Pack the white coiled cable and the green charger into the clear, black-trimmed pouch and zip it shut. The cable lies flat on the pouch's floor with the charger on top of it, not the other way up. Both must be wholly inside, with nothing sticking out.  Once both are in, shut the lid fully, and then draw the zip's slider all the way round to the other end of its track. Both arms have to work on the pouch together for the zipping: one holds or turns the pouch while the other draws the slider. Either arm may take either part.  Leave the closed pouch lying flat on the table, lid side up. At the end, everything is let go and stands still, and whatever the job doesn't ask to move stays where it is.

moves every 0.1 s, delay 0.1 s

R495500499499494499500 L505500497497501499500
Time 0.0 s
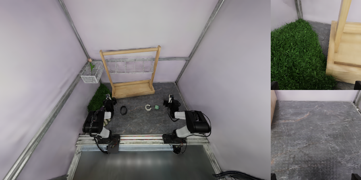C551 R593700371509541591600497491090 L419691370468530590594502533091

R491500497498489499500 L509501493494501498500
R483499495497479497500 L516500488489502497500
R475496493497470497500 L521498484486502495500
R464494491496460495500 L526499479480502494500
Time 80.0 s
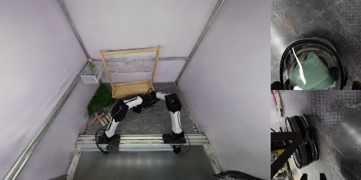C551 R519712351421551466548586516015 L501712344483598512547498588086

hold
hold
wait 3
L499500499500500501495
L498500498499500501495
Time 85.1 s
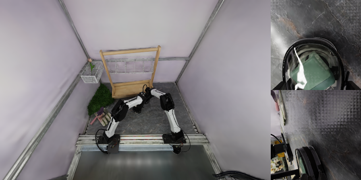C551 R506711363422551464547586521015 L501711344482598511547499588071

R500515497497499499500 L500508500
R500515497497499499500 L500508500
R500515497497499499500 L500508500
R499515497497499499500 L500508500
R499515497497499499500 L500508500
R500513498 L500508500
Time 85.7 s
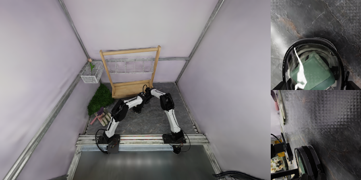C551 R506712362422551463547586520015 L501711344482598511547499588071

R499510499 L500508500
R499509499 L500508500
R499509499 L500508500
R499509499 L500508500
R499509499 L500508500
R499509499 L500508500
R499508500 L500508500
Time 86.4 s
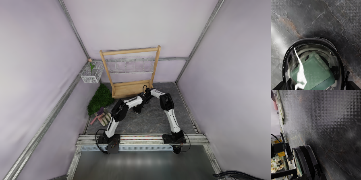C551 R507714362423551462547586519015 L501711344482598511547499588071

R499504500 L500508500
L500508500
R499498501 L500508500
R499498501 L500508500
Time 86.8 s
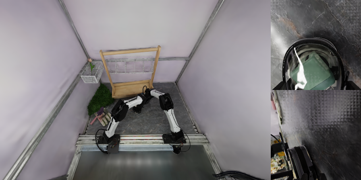C551 R507715362423551462548586518015 L501711344482598511547499588071

R499497501 L500508500
R499498501 L500508500
R499498501 L500508500
R499498501 L500508500
R502499498 L500508500
R505500495 L500508500
R510502491 L500508500
R514502489 L500508500
R514497489 L500508500
R516496490505500500500 L500508500
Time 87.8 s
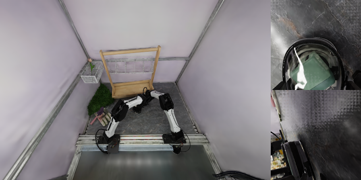C551 R509718357423548459546587515015 L501711344482598511547499588071

R514497489505500499500 L500508500
R512498489506500499500 L500508500
R507497491506499499500 L500508500
R504497493506499498500 L500508500
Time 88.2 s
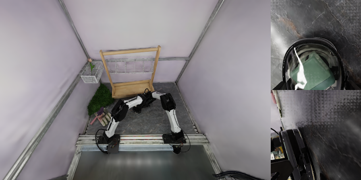C551 R512718352422547459545588514015 L501711344482598511547499588071

R502497496506499498500 L500508500
R501497497505500497500 L500508500
R502497499505500497500 L500508500
R501497499504500497500 L500508500
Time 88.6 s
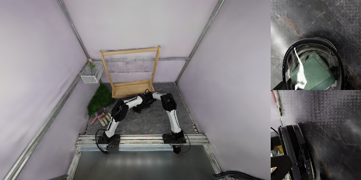C551 R512718352421547460545588516015 L501711344482598511547499588071

R502497499504500497500 L500508500
R501497500503500497500 L500508500
R501497499503500497500 L500508500
R501497499503500497500 L500508500
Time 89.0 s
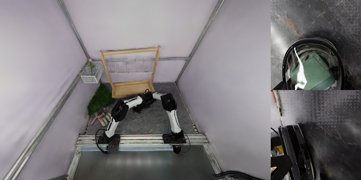C551 R512718352421547461545588516015 L501711344482598511547499588071

R502497499503500497500 L500508500
R501497499503500497500 L500508500
R501497499503500497500 L500508500
R501497499503500497500 L500508500
R501497499503499497500 L500508500
R502497499503499497500 L500508500
R501497499503499497500 L500508500
R501497499503499497500 L500508500
R501497499503499497500 L500508500
R501497499503499497500 L500508500
R502497499503499497500 L500508500
R501497499503499497500 L500508500
R501497499503500497500 L500508500
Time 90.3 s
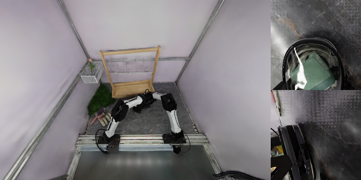C551 R512718352422549461546587517015 L501711344482598511547499588071

R501497500 L500508500
R501497500 L500508500
R501497501 L500508500
R501497501 L500508500
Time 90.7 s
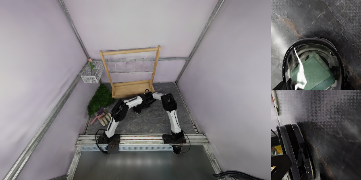C551 R512718351422550461547587518015 L501711344482598511547499588071

R501497501 L500508500
R501497501 L500508500
R500497500 L500508500
R499497499 L500508500
R498497499 L500508500
R497497499 L500508500
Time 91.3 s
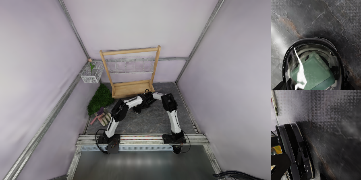C551 R513718351423551462548586519015 L501711344482598511547499588071

R497497499 L500508500
R497497498 L500508500
R497497498 L500508500
R497497498 L500508500
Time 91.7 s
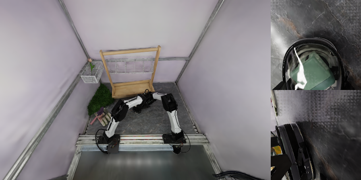C551 R512718351423551462548586519015 L501711344482598511547499588071

R497497498 L500508500
R497497498 L500508500
R497497498 L500508500
R496497498 L500508500
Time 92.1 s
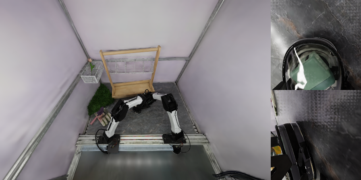C551 R512718350423552462548586519015 L501711344482598511547499588071

R496497498 L500508500
R496497498 L500508500
R497497498 L500508500
R497497498 L500508500
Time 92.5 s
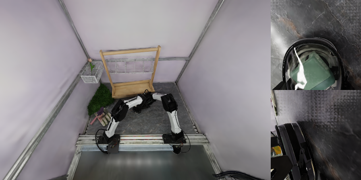C551 R511718350423552462548586519015 L501711344482598511547499588071

R497497498 L500508500
R496497497 L500508500
R496497496 L500508500
R495497496 L500508500
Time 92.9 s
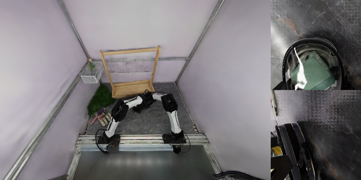C551 R511718350423552463548586519015 L501711344482598511547499588071

R495497496 L500508500
R495497496 L500508500
R495497496 L500508500
R495497496 L500508500
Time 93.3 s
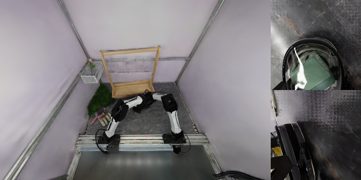C551 R511718350423552463549585519015 L501711344482598511547499588071

R495497496 L500508500
R495497496 L500508500
R500500500500500500500 L500508500
L500508500
L500508500
L500508500
R499498500499499501500 L500508500
R499497501499498502500 L500508500
R497497503 L500508500
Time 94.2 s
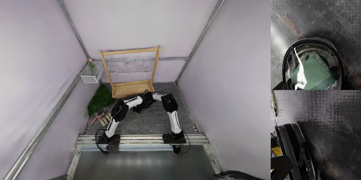C551 R511718350423552463549585519015 L501711344482598511547499588071

R495497505 L500508500
R493500506498499502500 L500508500
R492502506497500502500 L500508500
R491505506496500502500 L500508500
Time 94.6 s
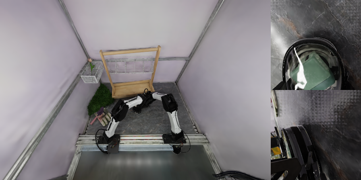C551 R510715352424554463549584522015 L501711344482598511547499588071

R490506506495501502500 L500508500
R489507506495501502500 L500508500
R488506505495501502500 L500508500
R487506505495500502500 L501508500
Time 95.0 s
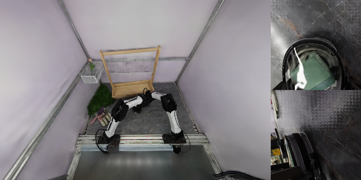C551 R508716354424554463549584522015 L501711344481598511547499588071

R486506505495500502500 L501508500
R486505505495501503500 L501508500
R487503505495501503500 L501508500
R486501505496501504500 L501508500
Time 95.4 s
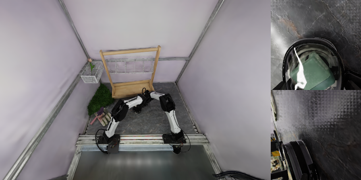C551 R505717355425554463550584522015 L501711344481598511547499588071

R484500505496501504500 L501508500
R488502503496501504500 L501508500
R491504501495501503500 L501508500
R495505501494500503500 L501508500
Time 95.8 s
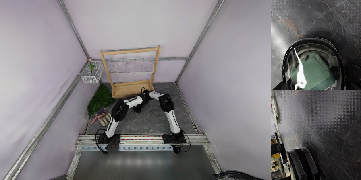C551 R502716357424554464549584523015 L501711344481598511547499588071

R498505503494500503500 L501508500
R502503506495500502500 L501508500
R508503509495501502500 L501508500
R513500513496501502500 L501508500
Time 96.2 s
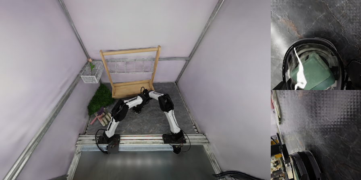C551 R501715358424553463548585522015 L501711344481598511547500588071

R516499516496501502500 L501508500
R515502513496501501500 L501508500
R513506508495501501500 L501508500
R509510502495501501500 L501508500
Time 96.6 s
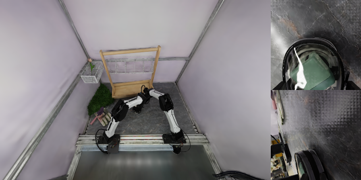C551 R503712361424553463548585523015 L501711344481598511547500588071

R507511502495501501500 L501508500
R506511503496501501500 L501508500
R506511504496501501500 L501508500
R506510504497501502500 L501508500
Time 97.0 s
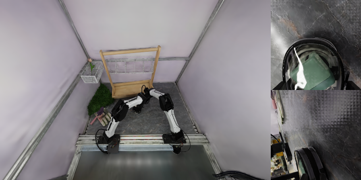C551 R504712360424553462548585522015 L501711344481598511547500588071

R505510505497502502500 L501508500
R505509505497502502500 L501508500
R505510505497502502500 L501508500
R505509505497502502500 L501508500
R505509505497502502500 L501508500
R505509505497502502500 L501508500
R505509505497502502500 L501508500
R506510505497502502500 L501508500
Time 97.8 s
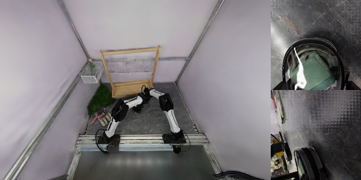C551 R503712360424552462548585522015 L501711344481598511547500588071

R504509503497501501500 L501508500
R504508504 L501508500
R503503504 L501508500
R502501504 L501508500
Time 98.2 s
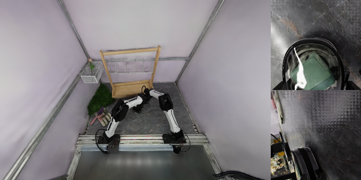C551 R504714360424551461548586520015 L501711344481598511547500588071

R502501503 L501508500
R503501503 L501508500
R503501503 L501508500
R503501503 L501508500
R503501503 L501508500
R503501503 L501508500
R502502503 L501508500
R502502502 L501508500
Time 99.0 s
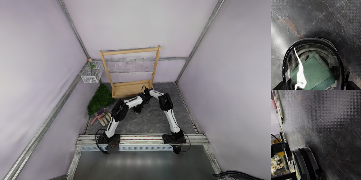C551 R504714361423551461547586520015 L501711344481598511547500588071

R501502502 L501508500
R501501501 L501508500
R502501501 L501508500
R505503498 L501508500
R509505495 L501508500
R514506491 L501508500
R517504491 L501508500
R516498492503500502500 L501508500
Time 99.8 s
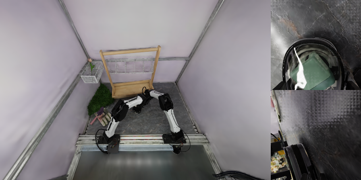C551 R507718357423549459548587515015 L501711344481598511547500588071

R515495492505500501500 L501508500
R512496490506500500500 L501508500
R509497489506499499500 L501508500
R505497492506499499500 L501508500
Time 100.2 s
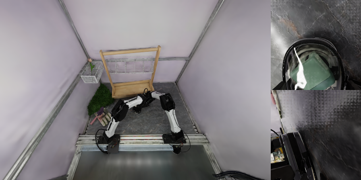C551 R510718353422548459546588514015 L501711344481598511547500588071

R501498494506499499500 L501508500
R500498496506500499500 L501508500
R499499497505500498500 L501508500
R498499498504500497500 L501508500
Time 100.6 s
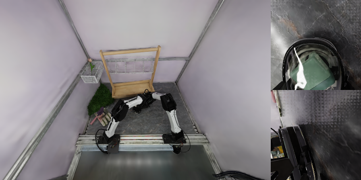C551 R511718351421547461545588516015 L501711344481598511547500588071

R497499498503499497500 L501508500
R498498498503499497500 L501508500
R500499498503499497500 L501508500
R501499499503500497500 L501508500
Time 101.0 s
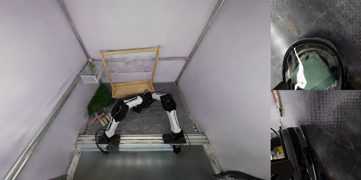C551 R510718351421547461544588517015 L501711344481598511547500588071

R501499499503500497500 L501508500
R501499499503500497500 L501508500
R501499499502499497500 L501508500
R501499499502499497500 L501508500
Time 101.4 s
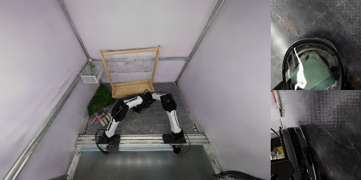C551 R510718351421547461544588517015 L501711344481598511547500588071

R501499499502499497500 L501508500
R501498499502499497500 L501508500
R501498499502499497500 L501508500
R501499499502499496500 L501508500
R501498499502499497500 L501508500
R501498499502499497500 L501508500
R501498499502499497500 L501508500
R501498499502499497500 L501508500
R501498499502499497500 L501508500
R501499499502499497500 L501508500
R501498499502499497500 L501508500
L501508500
L501508500
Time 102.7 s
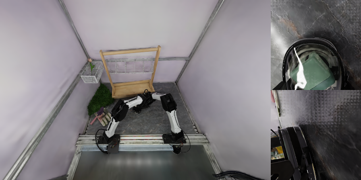C551 R510718351422549461546587518015 L501711344481598511547500588071

L501508500
L501508500
L501508500
L501508500
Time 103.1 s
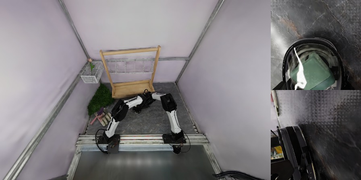C551 R510718351423550461547586519015 L501711344481598511547500588071

L501508500
L501508500
L501508500
R498499502 L501508500
R496499502 L501508500
R495499503 L501508500
R494499505 L501508500
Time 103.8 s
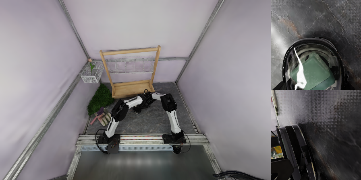C551 R510718350423551461548586519015 L501711344481598511547500588071

R493499506 L501508500
R492499506 L501508500
R493501505 L501508500
R493503503 L501508500
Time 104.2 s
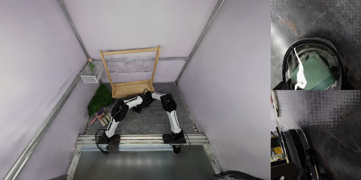C551 R509716352423552462547586520015 L501711344481598511547500588071

R494504502 L501508500
R496505501 L501508500
R496505501 L501508500
R496505500 L501508500
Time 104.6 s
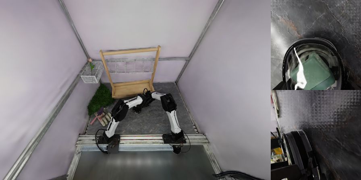C551 R509716353423552462548585521015 L501711344481598511547500588071

R496506500 L501508500
R496506500 L501508500
R496506500 L501508500
R496506500 L501508500
R496506500 L501508500
R496506500 L501508500
R497506499 L501508500
